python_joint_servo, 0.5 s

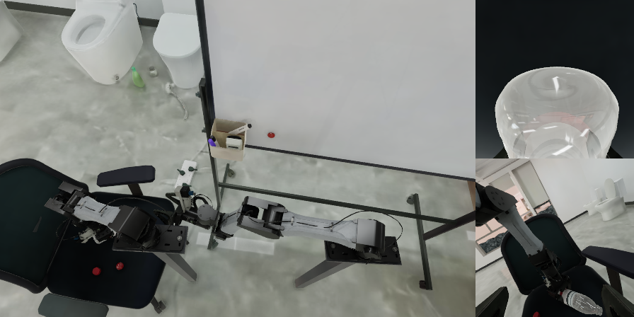R joints 77 198 131 73 4 27, 159 334 810, 29 95 11, 86 -21 -46, 92. L joints 70 205 128 -13 0 -53, 125 654 487, 0 -2 -100, 84 55 -1, 58. Camera -195 46 1799, 49 2 -87, 5 -100 0
right.servo_j([1.349, 3.461, 2.292, 1.277, 0.074, 0.465])
right.gripper.move(0.092)
left.servo_j([1.227, 3.582, 2.227, -0.235, 0.002, -0.928])
left.gripper.move(0.058)

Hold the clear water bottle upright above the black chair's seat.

left.servo_j([1.234, 3.261, 1.895, -0.306, 0.089, -0.914])
left.gripper.move(0.053)
